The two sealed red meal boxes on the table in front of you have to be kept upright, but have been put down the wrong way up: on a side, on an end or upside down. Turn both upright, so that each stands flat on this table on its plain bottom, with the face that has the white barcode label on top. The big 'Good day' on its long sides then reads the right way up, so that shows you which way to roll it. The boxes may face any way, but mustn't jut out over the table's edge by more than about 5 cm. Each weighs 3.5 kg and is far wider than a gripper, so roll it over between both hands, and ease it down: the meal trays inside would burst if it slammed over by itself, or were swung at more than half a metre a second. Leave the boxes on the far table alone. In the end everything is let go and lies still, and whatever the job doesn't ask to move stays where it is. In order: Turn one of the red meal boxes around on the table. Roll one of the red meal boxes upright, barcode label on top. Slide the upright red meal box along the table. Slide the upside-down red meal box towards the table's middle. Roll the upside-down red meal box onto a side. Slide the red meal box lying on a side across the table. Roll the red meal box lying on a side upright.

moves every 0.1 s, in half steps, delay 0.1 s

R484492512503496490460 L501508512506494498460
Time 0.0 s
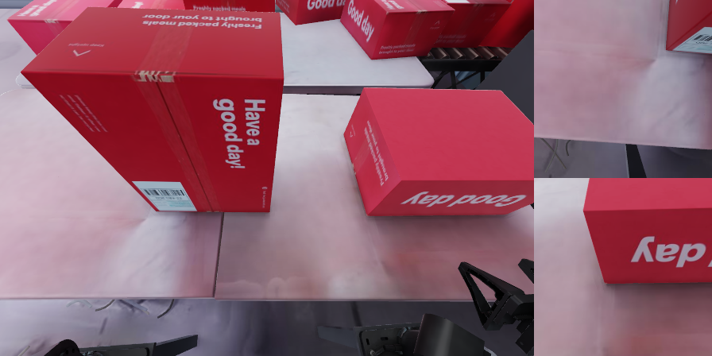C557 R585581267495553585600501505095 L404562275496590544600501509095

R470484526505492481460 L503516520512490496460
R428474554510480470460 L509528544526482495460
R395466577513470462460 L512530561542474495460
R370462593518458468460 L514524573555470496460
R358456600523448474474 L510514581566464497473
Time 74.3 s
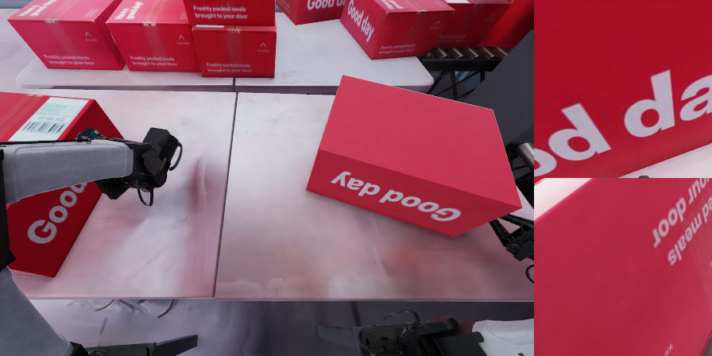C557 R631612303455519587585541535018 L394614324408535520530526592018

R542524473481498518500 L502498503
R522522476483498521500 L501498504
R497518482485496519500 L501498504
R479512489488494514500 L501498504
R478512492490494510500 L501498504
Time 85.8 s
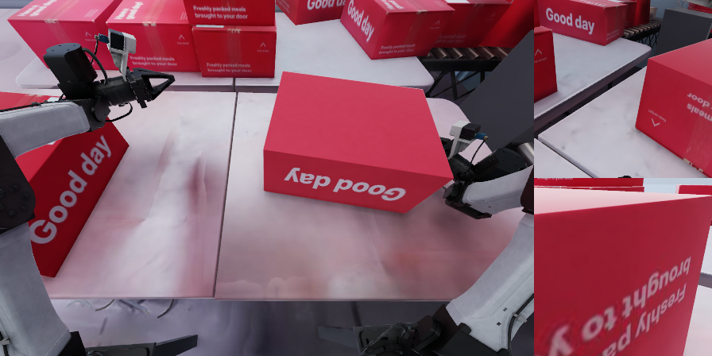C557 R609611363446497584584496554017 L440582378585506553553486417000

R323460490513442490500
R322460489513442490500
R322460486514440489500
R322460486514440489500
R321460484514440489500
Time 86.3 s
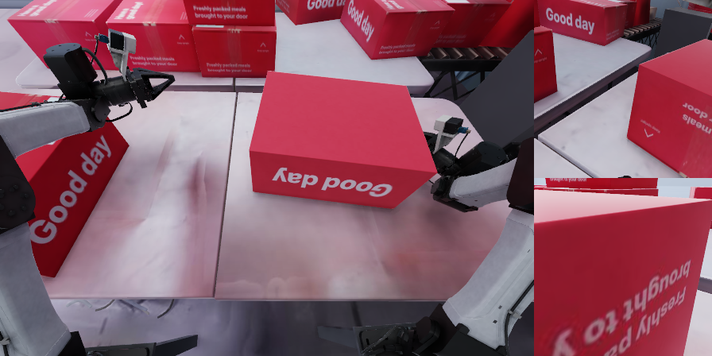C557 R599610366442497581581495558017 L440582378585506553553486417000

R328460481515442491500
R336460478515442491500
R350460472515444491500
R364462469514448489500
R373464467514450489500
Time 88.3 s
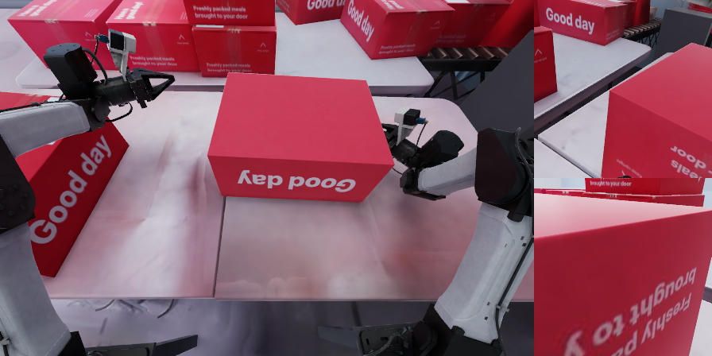C557 R573609371432495573574494567017 L440582378585506553553486417000

R328458454521440491500
R322460453523440490500
R321460452523440490500
R324462452523440490500
R328464448524442492500
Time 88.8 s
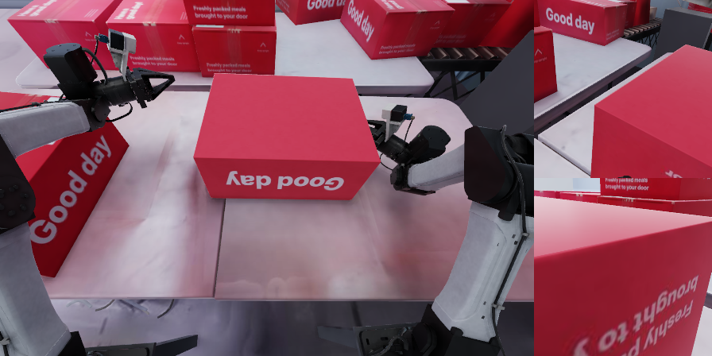C557 R564608372428495570570493571017 L440582378585506553553486417000

R334466449524442492500
R336468448524444492500
R337468447524444492500
R337470447524446492500
R336470445524446492500
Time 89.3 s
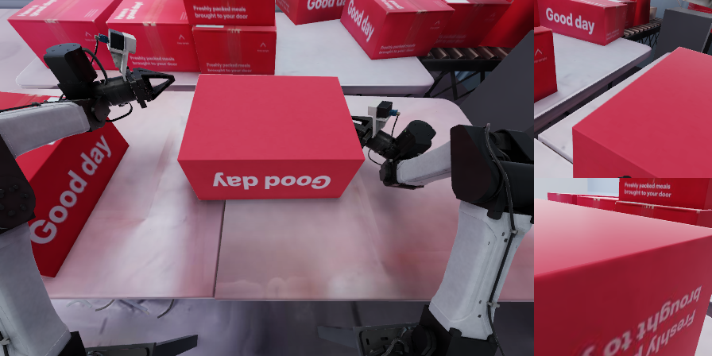C557 R554606373424493565565490575017 L440582378585506553553486417000

R345472443522448493500
R355474440522448493500
R380482446516456495500
R402490455512464496500
R450516481499484498500
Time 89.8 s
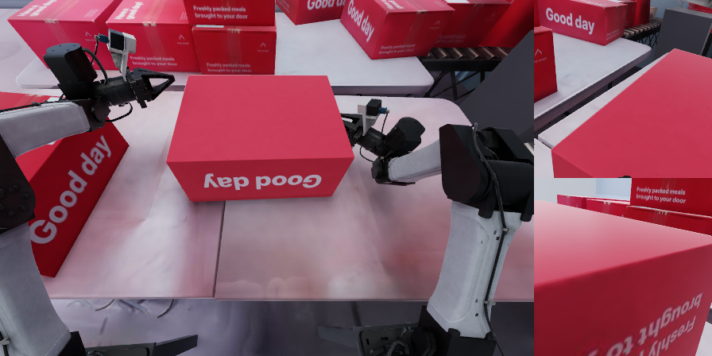C557 R548605374422492562563488577017 L440582378585506553553486417000

R494542505488504501500
R535562519480518503500
R573578529472530504500
R589560527477526503500
R594534520488520501500
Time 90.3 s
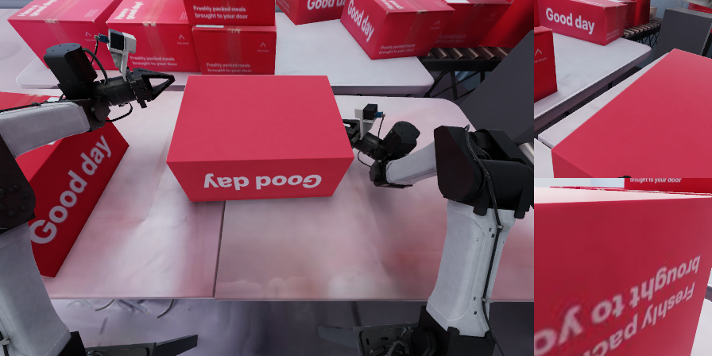C557 R551612375425497566566496575018 L440582378585506553553486417000

R569512514497514500500
R535504509500506500500
R511502504
hold
hold
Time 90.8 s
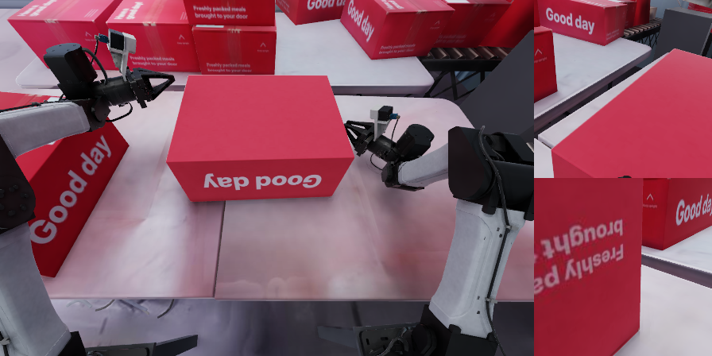C557 R562615378431500572572499569018 L440582378585506553553486417000

hold
hold
hold
hold
hold
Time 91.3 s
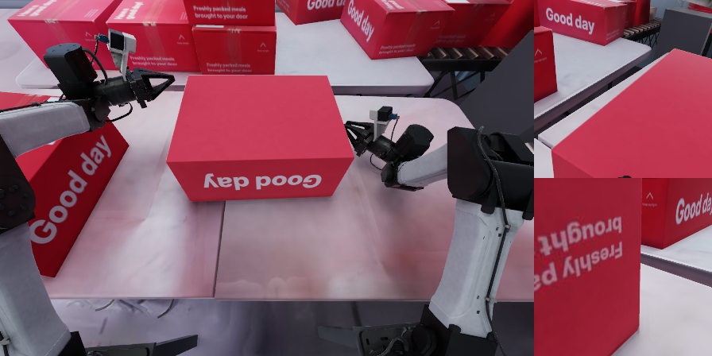C557 R563616378431500572572499569018 L440582378585506553553486417000

hold
R500496503502498499482 L500498500502490499500
R501496507502494499482 L499494498505480496500
R499500521504488499495 L488498501512454496500
R497508532502484499500 L478482502521430494500
R490516543503486498500 L465476537534424504500
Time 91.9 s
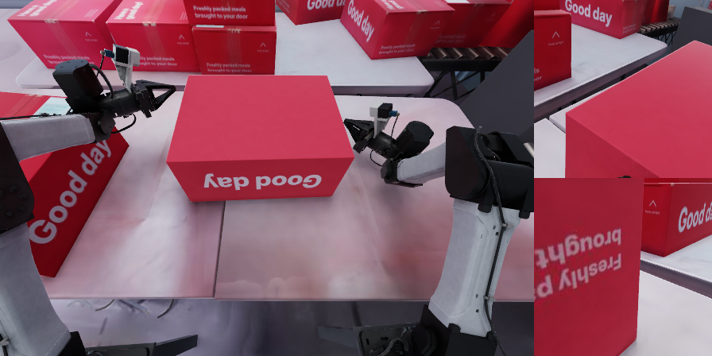C557 R562614381428497569569496572000 L437592378577509563564481425000

R483518546503490498500 L458472576544428511500
R470510546505490496500 L471512586552466518500
R456506544506488495500 L487578578549500520500
R453502537505488496500 L512624539540528525500
R456502532503488498500 L529624498534544527500
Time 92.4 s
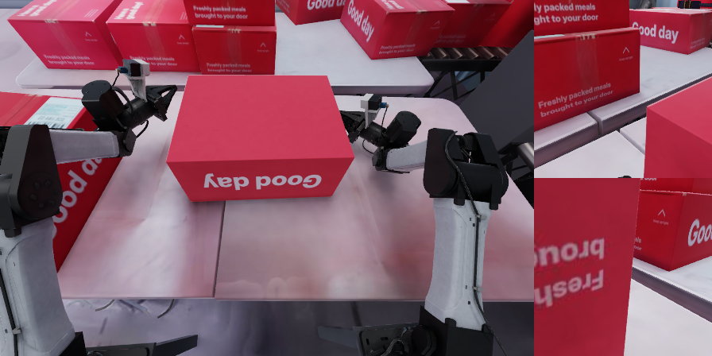C557 R557614391423494563563489576000 L434601391559499580580501441000

R470508520499492498500 L529564475533542523500
R481510515497494500500 L525508473533534517500
R493512508 L518476478529522511500
R501510504 L513470485523514507500
R503510500 L508482491514508505500
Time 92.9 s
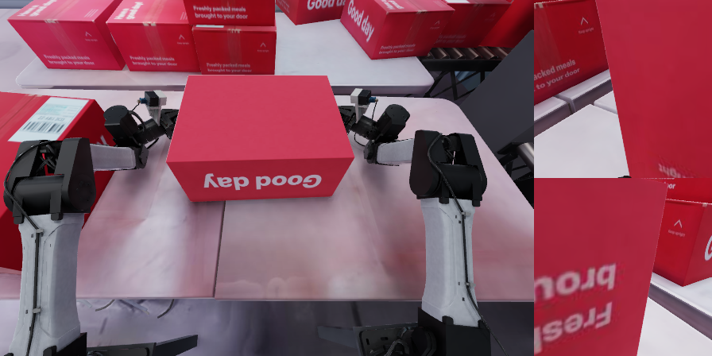C557 R551613395419493558559486580000 L437617390574498567567514427000

R503508500 L505490494510506503500
R503508500 L504494495507504502500
R503508500 L502494496507502502500
R503508500 L502496496
R503508500 L500496497
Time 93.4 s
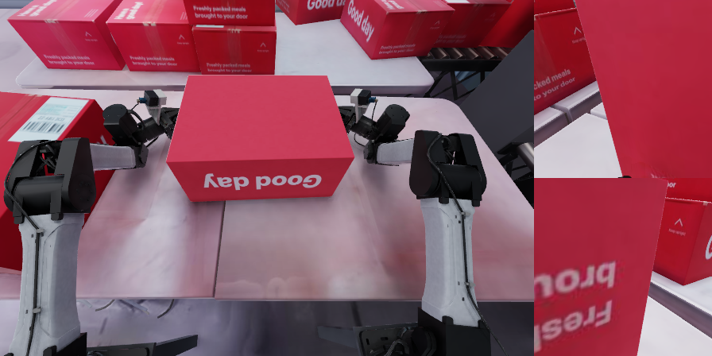C557 R551614395419493558559486580000 L438616389576496565565518426000

R503506500 L500496497
R503504500 L500496497
R503504500 L500496497
R503504500 L500496497
L500498497
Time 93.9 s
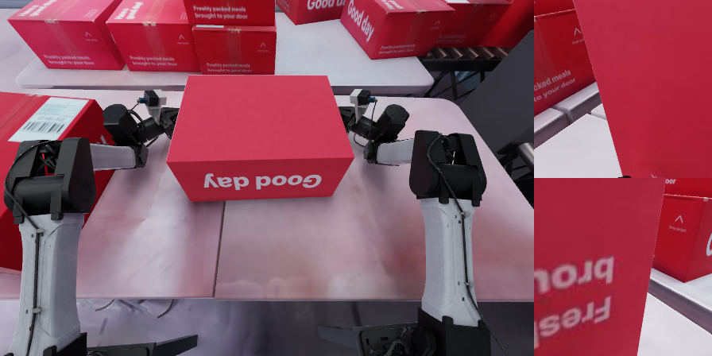C557 R551614395419494558559487580000 L438616389576496565565519426000

hold
hold
hold
L499504498
L499504498
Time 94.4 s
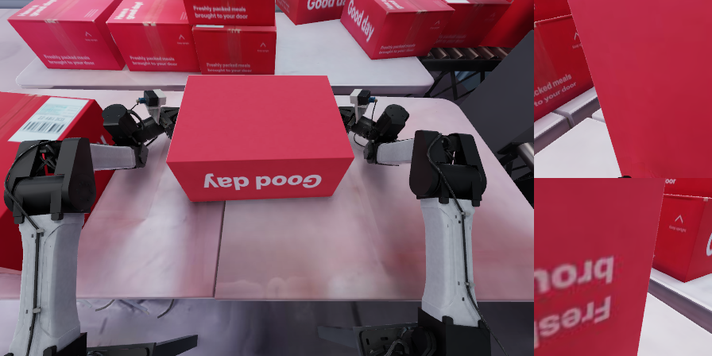C557 R551614395419494558559487580000 L438615389576495565564520426000

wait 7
R490498500 L513504500
R482498499 L523506500
R478500497 L528506501497500500500
R472498499 L531506501
R459500493498498501500 L546504497496504498500
R454498490498494501500 L558504493496508498500
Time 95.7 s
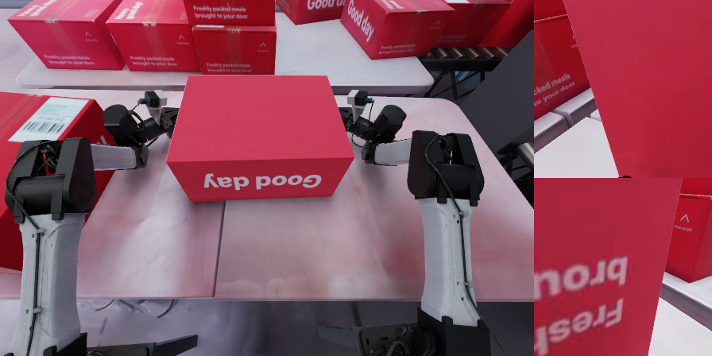C557 R548615394418494557557487581000 L439615389576495564564520426000

R433500476499484498500 L582504479497518500500
R415496465499476498500 L600506468497528500500
R363480434508454497500 L649486440505546504500
R310462402516434495500 L702466412514566505500
R276430375529420492500 L739432383529582508500
R246400348545404490500 L772398358544596511500
R248402348545406490500 L767400358543594510500
R251402349545406490500 L764400361543594510500
R254402349545406490500 L764402361543594510500
R254404349545406490500 L764402361543594510500
R252402350545406490500 L764400361543594510500
R254402349545406490500 L763402359543594510500
R254402349545406490500 L763402359543594510500
R254402349545406490500 L763402359543594510500
R256374345555408490500 L764368354554594511500
R257344340567408489500 L763336347565594513500
R260334334569408487500 L761326341568594513500
R264326329569408487500 L759318335568596513500
